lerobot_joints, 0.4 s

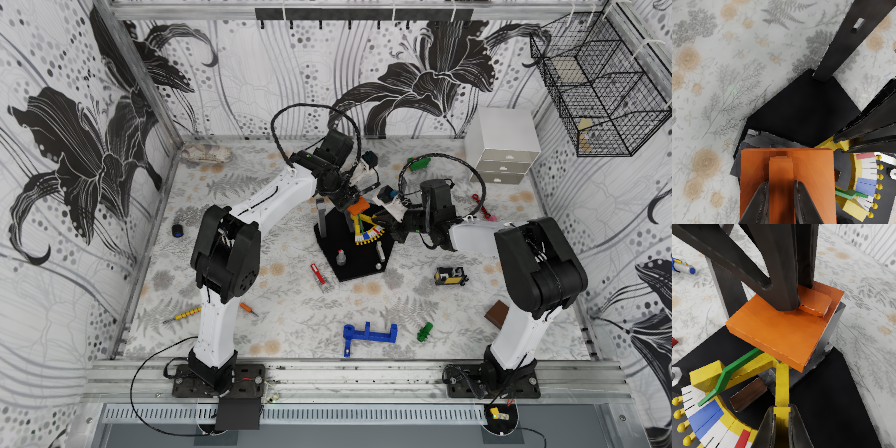R joints 19 106 51 15 -38 -27, 383 -63 86, 38 78 -50, 90 -43 1, 10. L joints -32 120 102 -44 14 20, 418 4 135, 29 -42 -86, -83 -56 0, 15. Camera -125 39 903, 52 1 -86, 0 -100 -1
{"right_j1.pos": 19.3, "right_j2.pos": 106.1, "right_j3.pos": 51.4, "right_j4.pos": 14.9, "right_j5.pos": -37.7, "right_j6.pos": -27.2, "right_grip.pos": 11, "left_j1.pos": -31.9, "left_j2.pos": 119.5, "left_j3.pos": 102.1, "left_j4.pos": -44.3, "left_j5.pos": 13.9, "left_j6.pos": 20.5, "left_grip.pos": 17}

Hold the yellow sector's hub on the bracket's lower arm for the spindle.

{"right_j1.pos": 19.2, "right_j2.pos": 106.1, "right_j3.pos": 51.4, "right_j4.pos": 14.9, "right_j5.pos": -37.8, "right_j6.pos": -27.2, "right_grip.pos": 0, "left_j1.pos": -32.3, "left_j2.pos": 119.4, "left_j3.pos": 102.6, "left_j4.pos": -45.1, "left_j5.pos": 13.9, "left_j6.pos": 21.3, "left_grip.pos": 0}
